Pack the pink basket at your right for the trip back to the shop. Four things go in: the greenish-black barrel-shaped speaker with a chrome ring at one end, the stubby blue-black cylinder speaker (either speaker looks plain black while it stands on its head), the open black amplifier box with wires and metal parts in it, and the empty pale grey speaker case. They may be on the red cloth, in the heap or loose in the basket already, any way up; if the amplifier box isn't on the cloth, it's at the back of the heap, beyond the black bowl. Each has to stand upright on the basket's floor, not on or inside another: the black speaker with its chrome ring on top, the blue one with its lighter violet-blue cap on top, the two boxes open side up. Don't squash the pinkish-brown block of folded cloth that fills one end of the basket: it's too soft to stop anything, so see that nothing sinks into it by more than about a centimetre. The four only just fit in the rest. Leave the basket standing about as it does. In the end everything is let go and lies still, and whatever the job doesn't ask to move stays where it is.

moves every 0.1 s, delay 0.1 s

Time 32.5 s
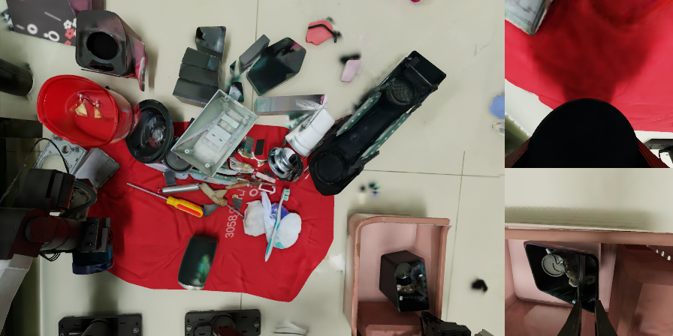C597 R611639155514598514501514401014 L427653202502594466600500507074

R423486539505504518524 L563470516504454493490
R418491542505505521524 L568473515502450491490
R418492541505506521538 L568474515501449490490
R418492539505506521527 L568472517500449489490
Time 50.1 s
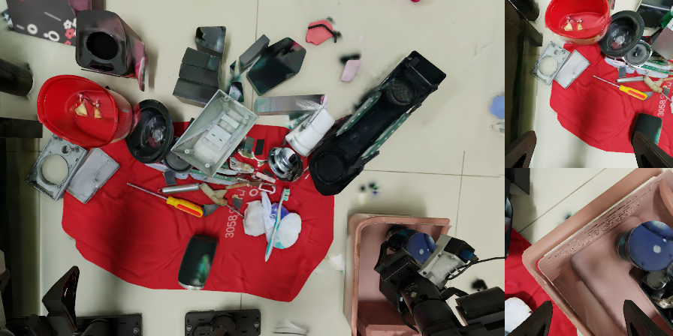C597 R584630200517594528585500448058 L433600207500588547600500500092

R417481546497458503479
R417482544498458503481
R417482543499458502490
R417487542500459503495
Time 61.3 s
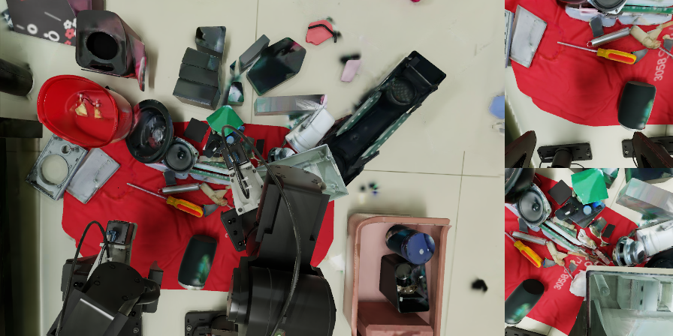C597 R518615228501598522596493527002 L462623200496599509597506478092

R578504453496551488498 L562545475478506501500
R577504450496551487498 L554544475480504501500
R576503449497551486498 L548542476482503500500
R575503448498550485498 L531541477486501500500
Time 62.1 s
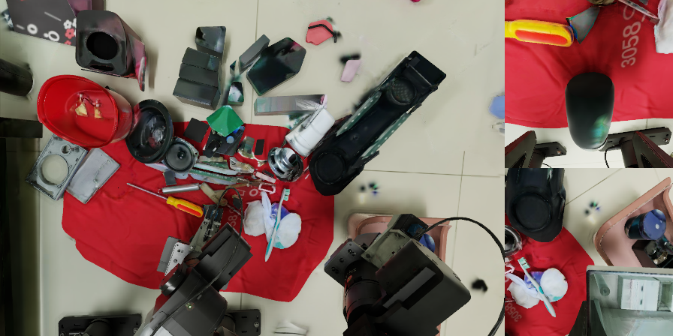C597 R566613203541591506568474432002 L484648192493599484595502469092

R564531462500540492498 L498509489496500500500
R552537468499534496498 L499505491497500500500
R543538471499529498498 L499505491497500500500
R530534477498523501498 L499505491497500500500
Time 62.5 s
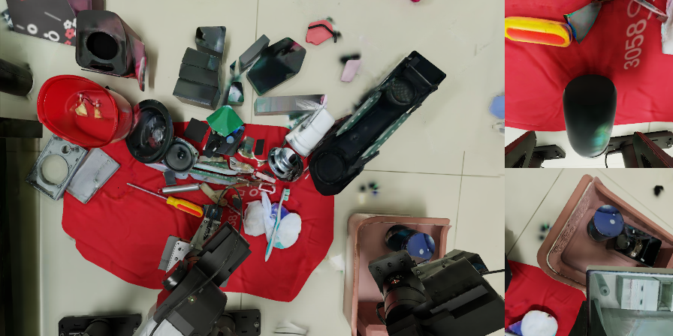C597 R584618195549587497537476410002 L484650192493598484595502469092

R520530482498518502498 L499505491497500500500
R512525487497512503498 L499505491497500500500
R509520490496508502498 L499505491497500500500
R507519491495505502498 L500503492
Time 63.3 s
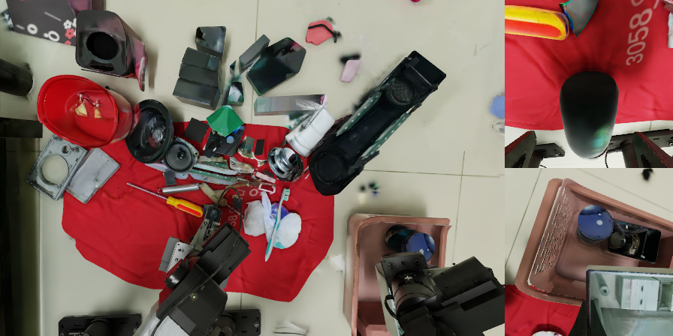C597 R587621193549587494524480405002 L484651190492598481595502469092

R506519490493502503498 L501498498
R506519490493502503498 L501498498
R506519490493502503498 L501499499
R506519490493502503498 L500499499
R505517491494502502498
R503511494495501501498
R502504497
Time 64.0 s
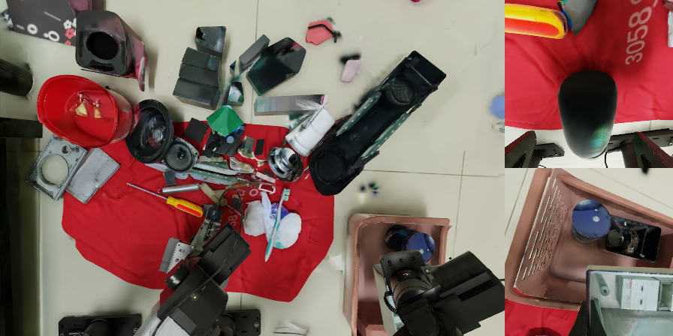C597 R589625191546588489523476406002 L484651190492598481595501469092

R501501498 L500498500
L500498500
L500498500
L500498500
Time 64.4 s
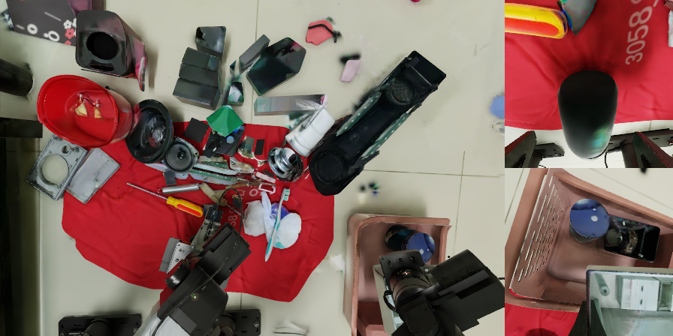C597 R589625191547588488522476406002 L484651190492598481595502469092

L500498500
L500497500
L500497500
L500497500
L500498500
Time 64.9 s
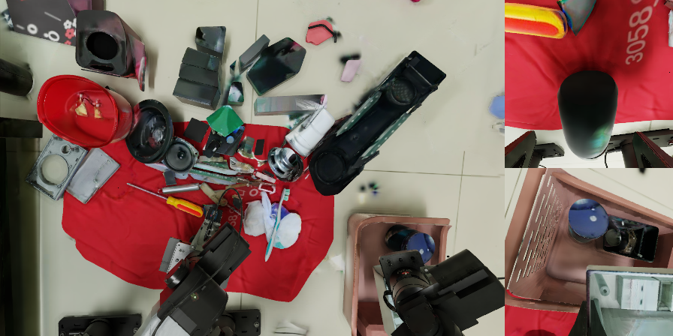C597 R589626191547587488522475406002 L484651190492598481595501469092

L500497500
L500498500
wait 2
R503511495502505502498 L500506499
R507522490505510504498 L501513497499500500500
R507529486509515506498 L500516496
R506531486513518508498 L500516495
R501529488516515509498 L500516495
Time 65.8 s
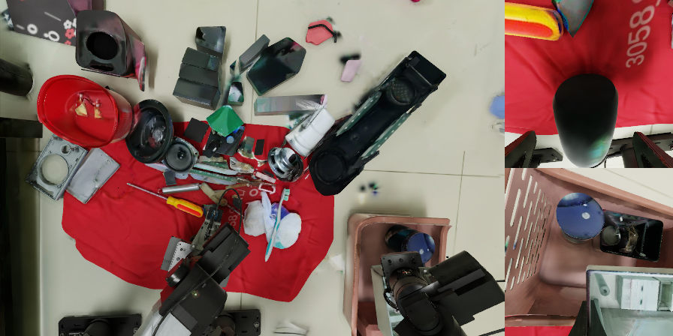C597 R592634186542590486513479403002 L484655189493598481595500469092

R499529490518512509498 L499516495
R496531492516507508498 L498519495
R495528495514502507498 L498521495
R493525501510500504498 L498520496
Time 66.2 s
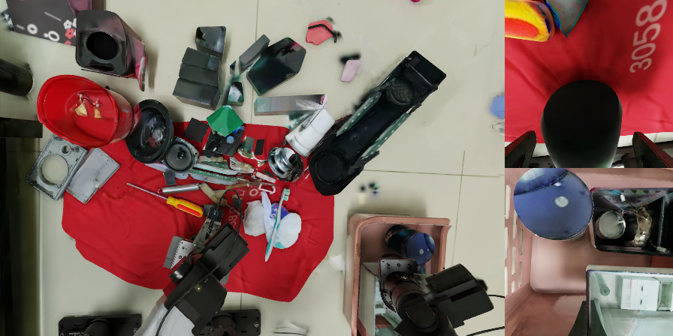C597 R593648181532594493503492400002 L484661188494598481595500469092

R494522505507499502498 L498518498499500500500
R496515506505499500498 L498513499
R499509506504499499498 L497508499
R499502505503500499498 L498505500
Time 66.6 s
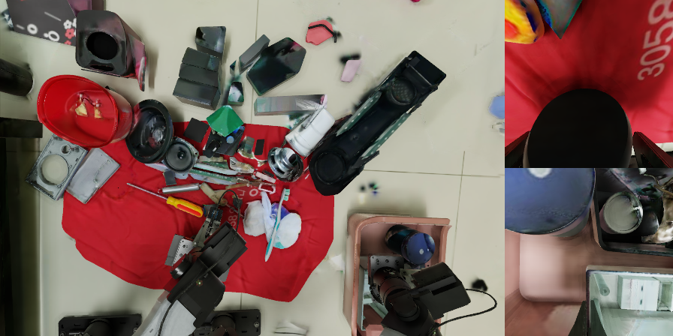C597 R593655181532594496503494400002 L484664187494598481595500469092

R498499505503500500498 L499504501
R498497504 L499504501
R499497504 L499504501
R499497504 L499504501
R499497504 L498504501
R498497504 L499504501
R498497504 L499504500
R498497504 L499504500
R499497503 L499504501
R499496503 L498504501
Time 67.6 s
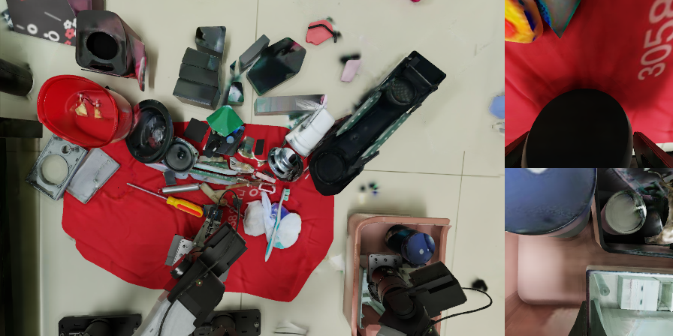C597 R593656181532595496503495400002 L484664187494598481595499469092

R499496503 L499504501
R499496503 L499504500
R499496503 L499504500
R499496503 L499504501
R499496503 L498504501
R499496503 L499504501
R499496502 L499504500
R500497502 L499504500
R500497502 L499504500
R500497502 L499504501
R500497501 L498504501
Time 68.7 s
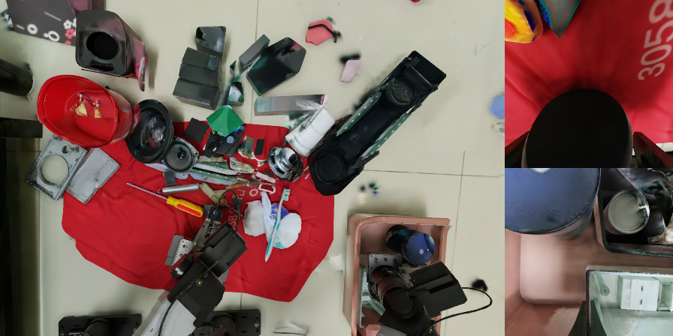C597 R593656182532595497504495400002 L484664187495598481595499469092

R500497501 L499504500
R500497501 L499504500
R500497501 L499504500
R501496502 L499503500499500501460
R503496503 L499502500499500501460
R504498504 L499503500499500501481
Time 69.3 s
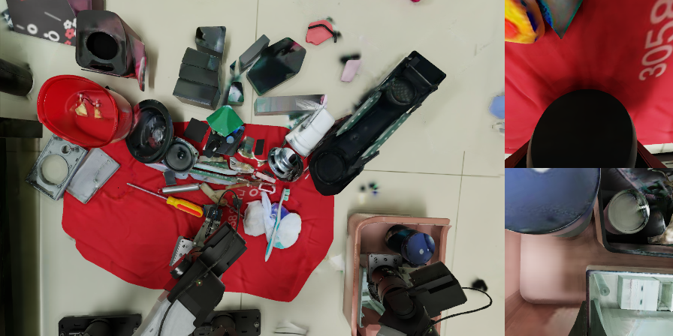C597 R593656182532595497504495400002 L484664188494598482595500469070

R505499506 L500503499499500501483
R505502506502500500498 L500503499499500501483
R506505506 L500503499499500501483
R503510504500500501498 L503484502501500498490
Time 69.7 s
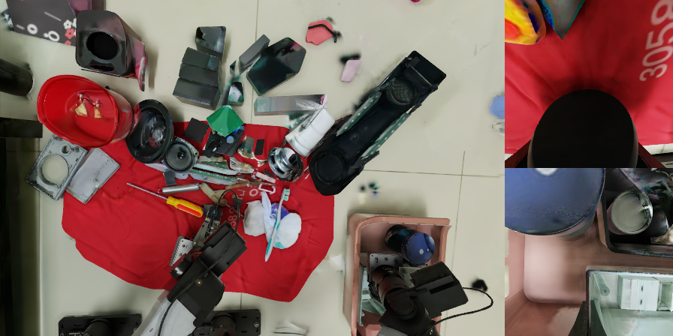C597 R593655183532595499503498400002 L484664188494598482595500469070

R501515501 L506464505503500496490
R500518498498500502498 L512449516502493489490
R496521496496500504498 L520439528501485481490
R496519495496500504498 L528443540497476473490
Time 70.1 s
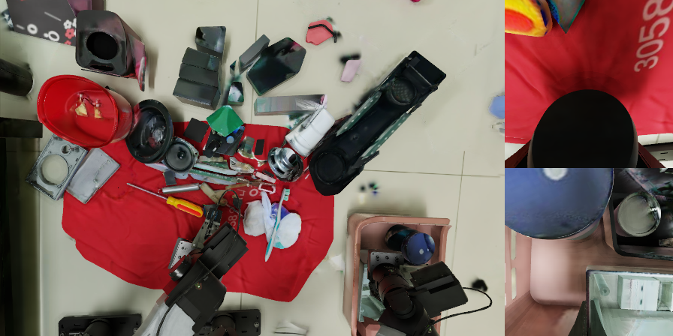C597 R593656184532595502503501400002 L486657190499598480596496473070

R497518495496500503498 L531450546493471470490
R498515495496500503498 L535452547490469466490
R499510494495500502498 L538454545486469464490
R500509493495500502522 L541454546482470463490
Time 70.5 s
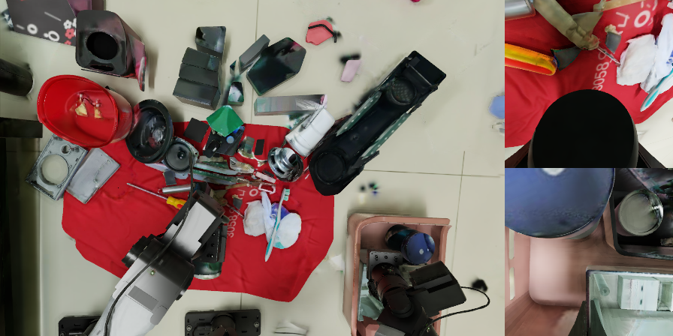C597 R593656184533595502503501400002 L492645207534592482594466505070

R500509493494500501522 L542450547480471461490
R500509493494500501515 L543444551478472460490
R500510493494500501500 L541439551475474459490
R496494497497500501500 L539436550472478460490
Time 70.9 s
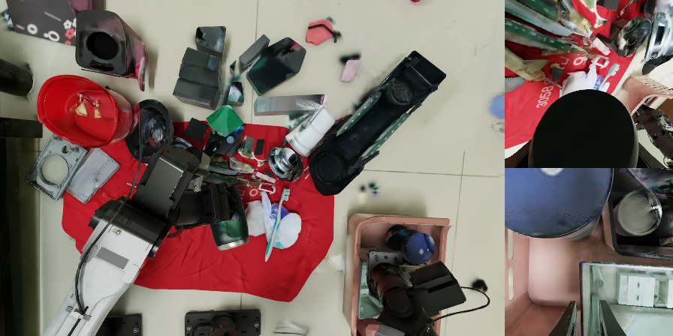C597 R593656184533594501503500400023 L503635227570571488569438538070

R493478502498499500500 L535434547470482461490
R495465504 L529438538471488466490
R502452508501498495500 L523441529472493471490
R494447513505490495500 L517446518475498477490
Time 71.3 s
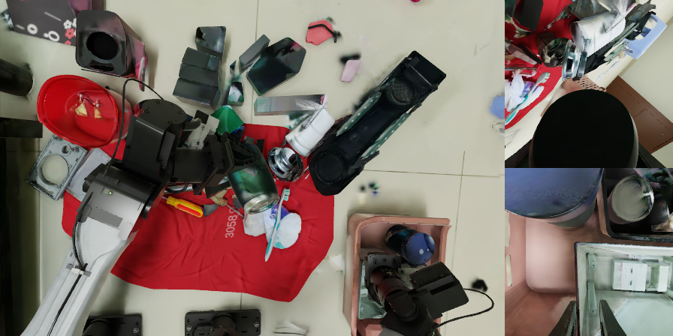C597 R590648183530595500503499400023 L514622246592538494533430563070

R482449518508481496500 L512450513479500482490
R464455526512469498500 L509457505482502487490
R452460533515460499500 L507463501485503490490
R443464536517454498519 L504469498491503492490
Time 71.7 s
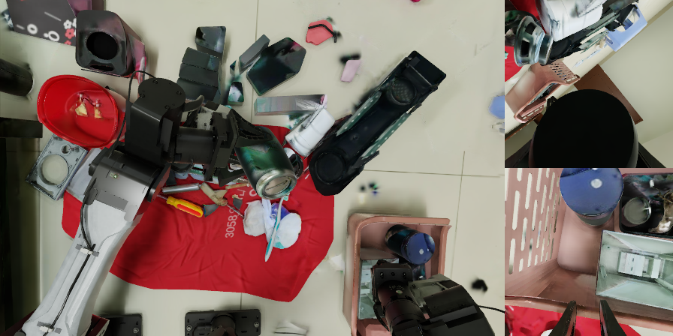C597 R580631190531592522528513405028 L517615250596527491525439575070

R440468538518450497519 L502474497495503493490
R440468539519449495529 L500477496499504494490
R440466540520448493521 L499479496500504495490
R440465540521448490530 L499480496501504495490
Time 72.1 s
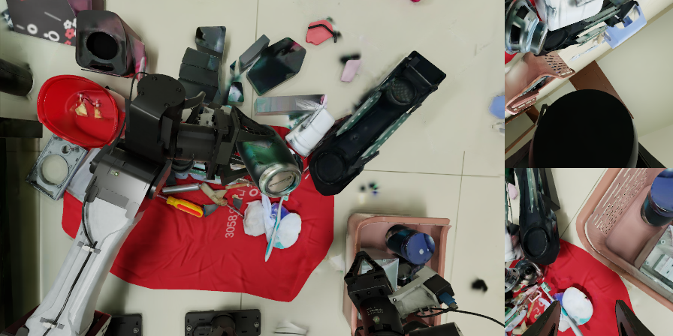C597 R565620198521584550564527428062 L518614250596525490524441578070

R440465539522449489521 L499479496502503495490
R440465537522450486519 L499479496502503495490
R441464536523450484510 L499480496502503495490
R442463534523452482505 L499480496502504496490
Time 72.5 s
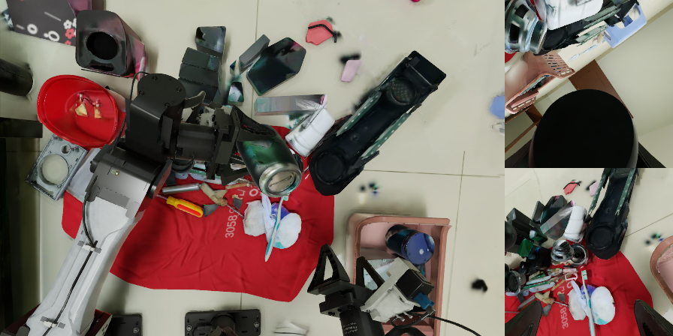C597 R547607209501568573592529473091 L518614250596525490523441578070

R444462532524454481500 L499481495502504496490
R449463529523459481500 L499480496503504495490
R454464527522463481500 L499479496504503495490
R462480529517471486500 L499480496503503495490
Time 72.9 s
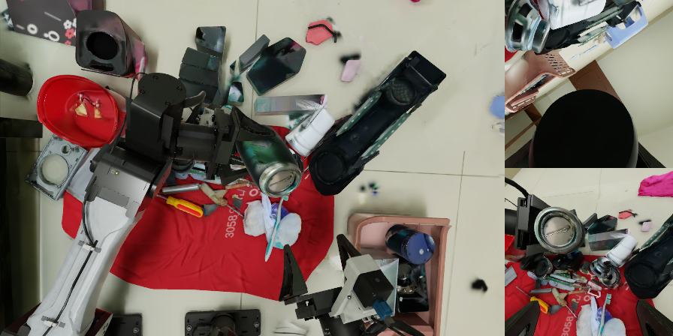C597 R531597218477552582597514518091 L518614250596525490524443579070

R469496532512478490500 L499480496503503495490
R480508529506487494500 L499481496502504495490
R490518526500494498500 L499481495502504496490
R498520517497498500500 L499481495502504495490
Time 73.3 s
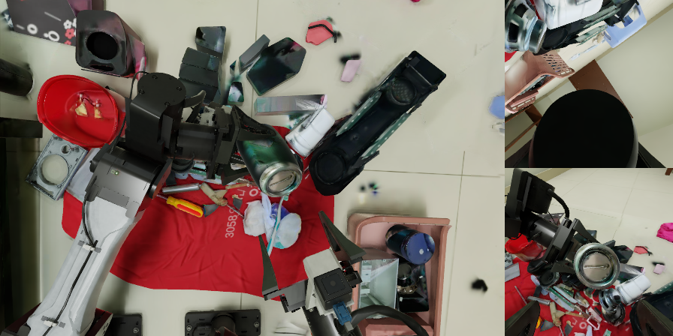C597 R522592226468542585593499536091 L518614250596525490524443578070

R502519511496500501500 L499480496503503495490
R504516507496501501500 L499480496503503495490
R503515506496500501500 L498482495502503496490
R503515506496500501500 L498482495502503496490
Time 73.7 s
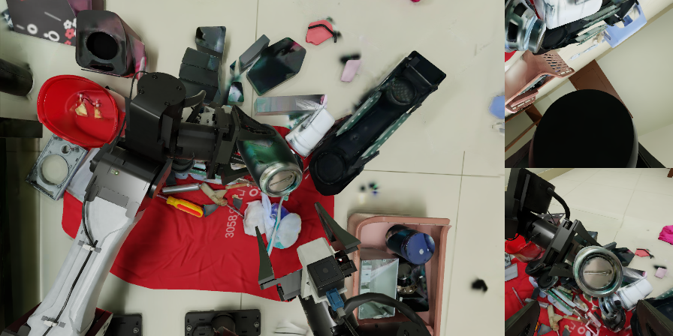C597 R522593227468543584593499536091 L518614250596525490523442578070

R502514506496500501500 L498482495502503496490
R502514506496500501500 L498482495502503496490
R502514506496500501500 L499482495502503496490
R502514506497500501500 L498482495502503496490
R502514506497500501500 L498482495502503496490
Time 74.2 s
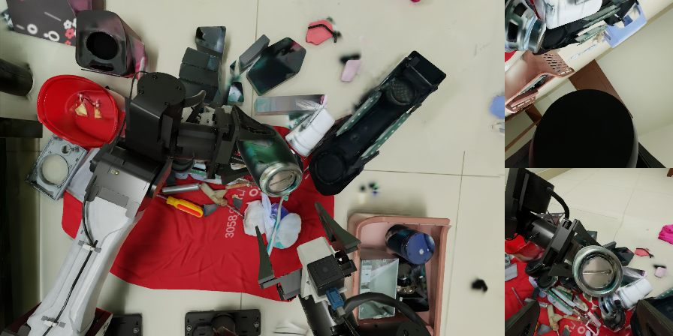C597 R522594228468543584593499536091 L518614250596525490523442578070

R502513505497500501500 L499482495502503496490
R502511504 L498482495502503496490
R502510504 L498482495502503496490
R502510504 L499482495502503496490
R502510504 L498482495502503496490
R502510504 L498482495502503496490
R502509504 L498482495502503496490
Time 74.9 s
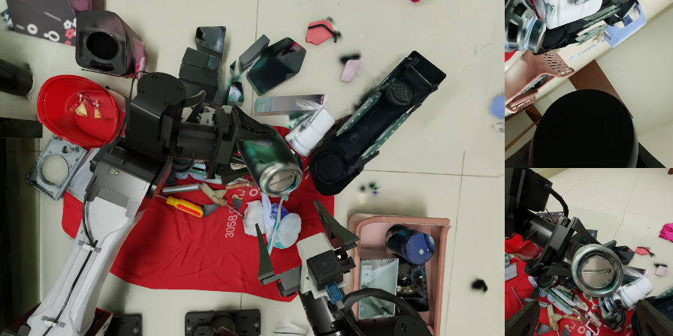C597 R522595228468544584594500535091 L518614250596525490523442578070

R501508503 L498482495502503496490
R500505502 L499482495502503496490
R500503501 L498483496502503496490
R500503501 L499484497502502496490
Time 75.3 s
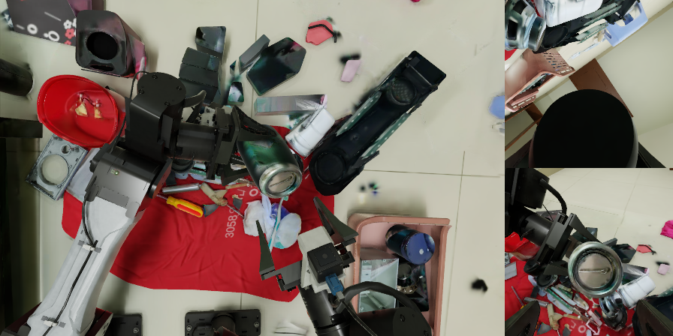C597 R523596229468545583594501535091 L518613250596524488524442578070

R500503501 L499484497502502497490
R500503501 L498486497502502497490
R500502501 L498486497502501498490
R500502500 L498486498502501498490
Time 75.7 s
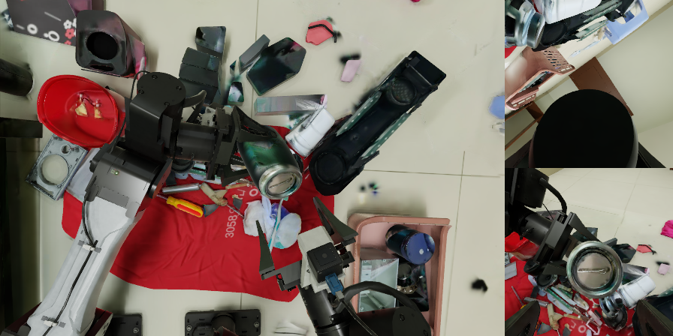C597 R523597229468545583594501535091 L518613250597523488524442578070

R500502500 L498486498502501498490
R502502508500499500500 L499489499
R504503516500498500500 L499493500501500499490
R503503519 L499493500
R502498518501498499500 L499493500
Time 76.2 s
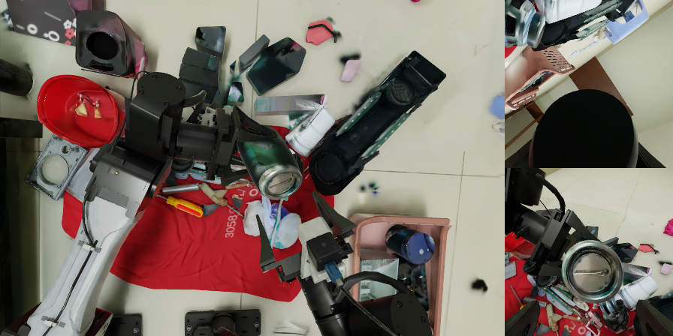C597 R523600232466547582593504537091 L518613250596523488524442578070

R500497515 L499493500
R499499513502500499500 L499493500
R497504512 L499493500
R496510511498501502500 L499493500
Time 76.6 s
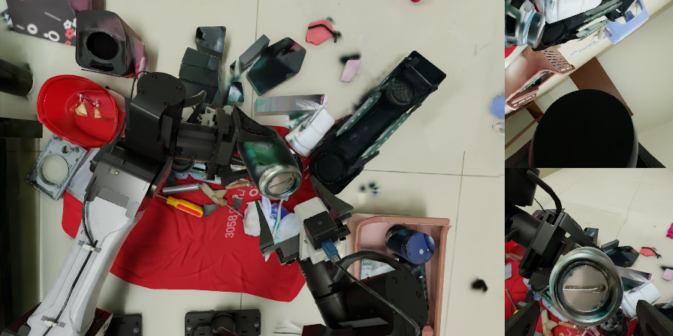C597 R522600237466545582592501538091 L518613250596523488524442578070

R495515513497501502500 L499493500
R495518516496501502500 L499493500
R495517516497501502500 L499493500
R496515516498502501500 L499493500
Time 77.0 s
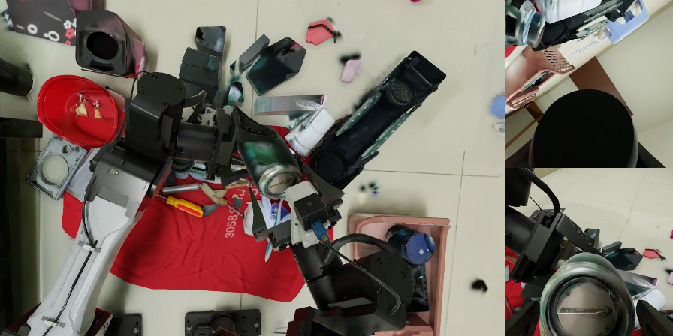C597 R519605242465546581592502539091 L518613250596523488524442578070

R498510510 L499493500
R500507504498502501500 L499493500
R502501500 L499494500
R503497499500501500500 L499495499
